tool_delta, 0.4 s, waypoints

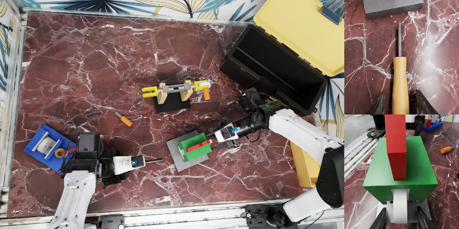R 261 779 109, -81 47 -35, -38 3 92, 40. L 0 840 33, 62 78 9, 16 -1 -99, 44. Camera 857, 17 96 24, 98 -17 0

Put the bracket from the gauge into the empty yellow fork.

R497497494500500500460 L545500449495504496523
